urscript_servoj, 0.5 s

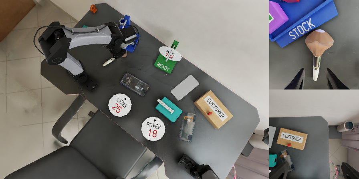R joints -13 77 99 -84 -6 -12, 278 -444 314, 47 1 -88, 1 -100 0, 92. L joints -23 87 54 -59 -7 -10, 227 330 63, 2 13 -99, -24 -96 -13, 40. Camera -6 7 952, 15 12 -98, 63 -78 0
servoj([-0.2225, 1.3440, 1.7363, -1.4683, -0.0977, -0.2114]) # right
rq_move(0) # right
servoj([-0.4086, 1.5113, 0.9476, -1.0292, -0.1203, -0.1702]) # left
rq_move(144) # left

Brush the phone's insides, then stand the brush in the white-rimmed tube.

servoj([-0.4084, 1.5310, 0.9256, -1.0141, -0.1167, -0.1698]) # left
rq_move(145) # left
